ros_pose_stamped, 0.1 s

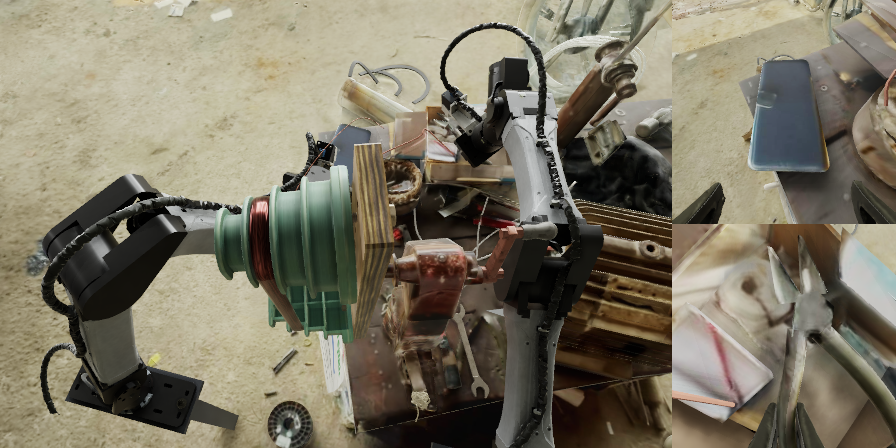R 588 -183 68, 39 13 -91, 74 -64 22, 15. L 436 80 60, 83 -6 -55, -9 -100 -1, 93. Camera -10 -48 790, 45 11 -89, 24 -97 0
right_pose: {position: {x: 0.5876, y: -0.1829, z: 0.0684}, orientation: {x: 0.881, y: 0.424, z: 0.206, w: 0.028}}
right_gripper: {position: 0.0150}
left_pose: {position: {x: 0.4364, y: 0.0803, z: 0.0598}, orientation: {x: 0.880, y: -0.041, z: 0.472, w: 0.015}}
left_gripper: {position: 0.0927}

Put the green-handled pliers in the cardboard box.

right_pose: {position: {x: 0.5876, y: -0.1819, z: 0.0701}, orientation: {x: 0.880, y: 0.425, z: 0.208, w: 0.029}}
right_gripper: {position: 0.0000}
left_pose: {position: {x: 0.4362, y: 0.0803, z: 0.0596}, orientation: {x: 0.881, y: -0.041, z: 0.472, w: 0.015}}
left_gripper: {position: 0.0932}
